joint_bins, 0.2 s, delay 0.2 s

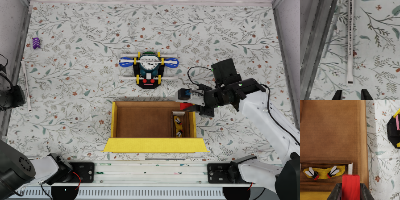R joints 18 79 51 -47 -38 -66, 222 -122 111, 1 64 -77, 100 -1 0, 26. L joints 38 84 54 -43 6 20, 253 481 87, 33 11 -94, 30 -95 0, 22. Camera -6 11 867, 31 -1 -95, 1 -100 1

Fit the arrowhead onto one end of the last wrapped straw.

128 128 128 129 128 128 51 126 137 123 141 127 126 63
